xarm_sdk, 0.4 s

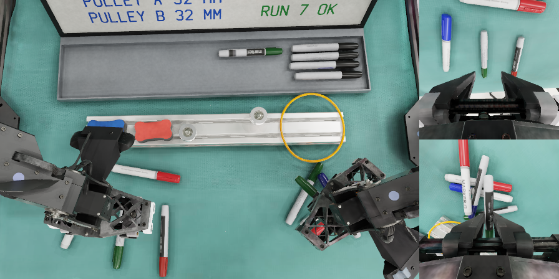R -122 -197 67, 1 -3 -100, -73 68 -3, 12. L -156 163 83, -20 -2 -98, -5 -100 3, 45. Camera -130 1 681, 20 0 -98, 0 -100 -1
right.set_servo_cartesian([-122.0, -197.0, 67.5, -178.2, -0.7, -133.1])
right.set_gripper_position(151)
left.set_servo_cartesian([-155.6, 163.3, 83.0, 178.3, 11.4, -3.5])
left.set_gripper_position(580)

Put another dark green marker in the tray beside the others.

right.set_servo_cartesian([-121.9, -194.3, 77.9, -179.1, -0.3, -133.5])
right.set_gripper_position(0)
left.set_servo_cartesian([-160.7, 169.6, 63.9, 180.7, 11.0, -4.7])
left.set_gripper_position(589)
